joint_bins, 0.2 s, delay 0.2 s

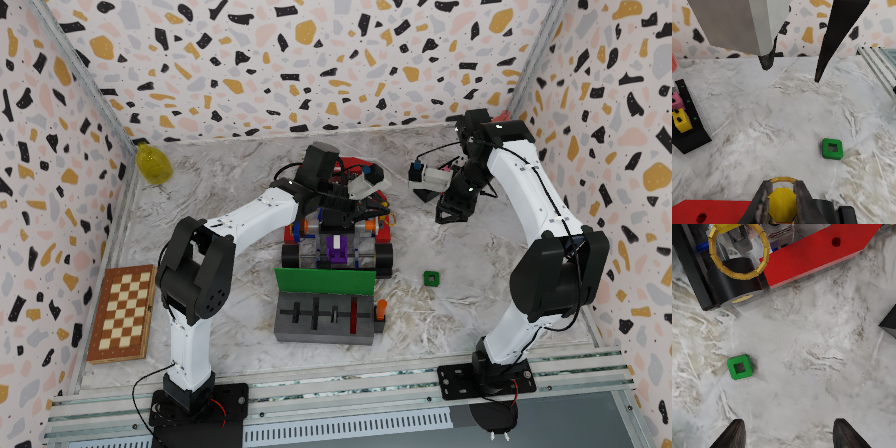R joints 3 97 94 -81 -13 -62, 322 -246 183, 9 23 -97, 91 -41 -1, 53. L joints -37 117 89 -10 50 30, 340 -119 181, -6 -92 -39, -100 6 1, 14. Camera -157 17 910, 54 -3 -84, -8 -100 -2

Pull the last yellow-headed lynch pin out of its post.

128 128 128 128 128 128 149 128 128 129 127 129 128 0
